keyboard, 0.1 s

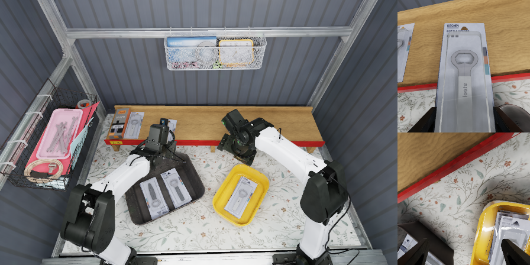R 132 746 479, -9 96 28, 87 21 -45, 86. L -153 752 535, -1 69 73, 99 13 -10, 68. Camera 902, -1 78 62, 100 1 0

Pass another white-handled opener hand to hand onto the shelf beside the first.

R> d4 f2 s3 e1 L> a9 r1 w11 q1 l1 x14
